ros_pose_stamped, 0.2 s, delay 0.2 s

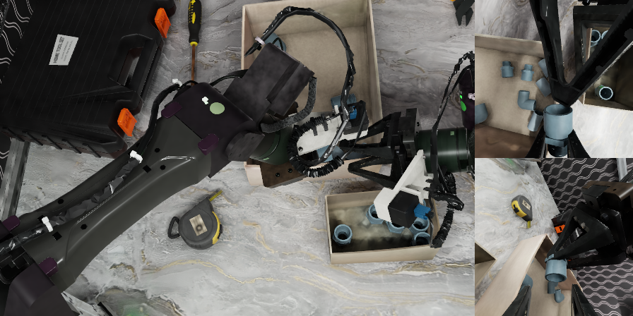R 270 -44 169, 5 95 -30, 43 25 87, 42. L 274 18 163, 17 -42 -89, -97 -21 -8, 22. Camera -1 -5 868, 35 16 -92, 6 -99 -15
right_pose: {position: {x: 0.2695, y: -0.0444, z: 0.1688}, orientation: {x: -0.194, y: -0.783, z: -0.580, w: 0.110}}
right_gripper: {position: 0.0419}
left_pose: {position: {x: 0.2741, y: 0.0176, z: 0.1626}, orientation: {x: 0.752, y: -0.616, z: 0.203, w: 0.112}}
left_gripper: {position: 0.0224}

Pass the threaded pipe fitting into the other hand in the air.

right_pose: {position: {x: 0.2702, y: -0.0455, z: 0.1749}, orientation: {x: -0.180, y: -0.779, z: -0.592, w: 0.101}}
right_gripper: {position: 0.0427}
left_pose: {position: {x: 0.2687, y: 0.0149, z: 0.1689}, orientation: {x: 0.744, y: -0.619, z: 0.216, w: 0.127}}
left_gripper: {position: 0.0119}
